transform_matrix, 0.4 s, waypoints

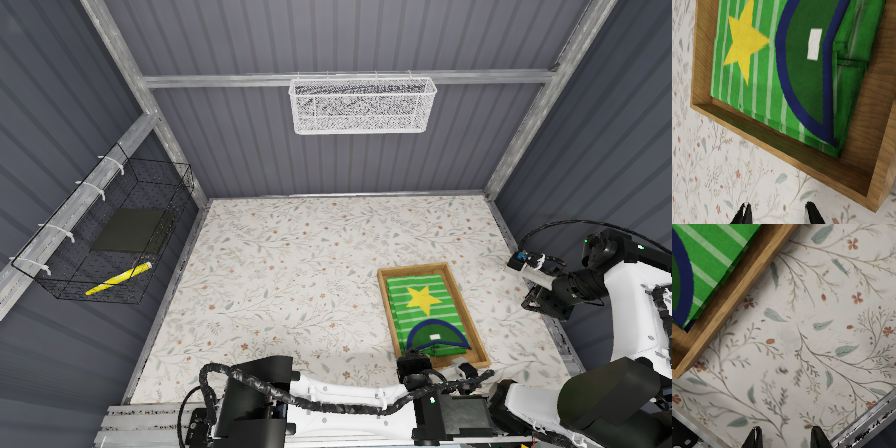R 208 -398 175, 18 17 -97, 70 -71 0, 25. L 108 -117 119, 71 -20 -67, -70 -22 -68, 28. Camera -54 60 794, 64 -1 -77, -2 -100 -1
right matrix: 0.689 0.702 0.183 0.208 0.680 -0.713 0.174 -0.398 0.252 0.004 -0.968 0.175; gripper: 0.025
left matrix: 0.014 -0.704 0.710 0.108 -0.954 -0.222 -0.201 -0.117 0.299 -0.675 -0.675 0.119; gripper: 0.028

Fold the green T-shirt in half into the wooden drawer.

right gripper: 0.026
left matrix: 0.043 -0.838 0.544 0.137 -0.934 -0.226 -0.275 0.022 0.353 -0.496 -0.793 0.183
